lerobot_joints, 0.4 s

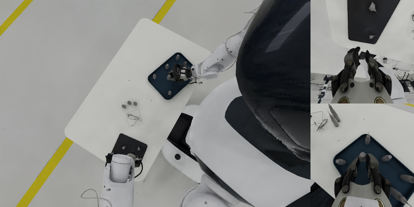R joints -46 -22 -15 -109 -27 25 -21, 313 -195 79, 71 46 -54, 54 -84 0, 20. L joints 5 -13 30 -119 -38 51 -26, 225 324 119, -8 -3 -100, 40 -92 0, 14. Camera 212 137 972, 10 -15 -98, -84 -54 0
{"right_j1.pos": -45.8, "right_j2.pos": -21.6, "right_j3.pos": -15.4, "right_j4.pos": -109.0, "right_j5.pos": -27.4, "right_j6.pos": 25.1, "right_j7.pos": -20.7, "right_grip.pos": 16, "left_j1.pos": 4.6, "left_j2.pos": -13.2, "left_j3.pos": 29.9, "left_j4.pos": -119.3, "left_j5.pos": -37.8, "left_j6.pos": 50.9, "left_j7.pos": -26.3, "left_grip.pos": 12}

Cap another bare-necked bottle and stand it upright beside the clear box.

{"right_j1.pos": -39.8, "right_j2.pos": -28.8, "right_j3.pos": -14.5, "right_j4.pos": -110.1, "right_j5.pos": -30.9, "right_j6.pos": 24.2, "right_j7.pos": -10.4, "right_grip.pos": 0, "left_j1.pos": -4.8, "left_j2.pos": -18.6, "left_j3.pos": 36.6, "left_j4.pos": -123.4, "left_j5.pos": -11.9, "left_j6.pos": 42.2, "left_j7.pos": -43.9, "left_grip.pos": 0}
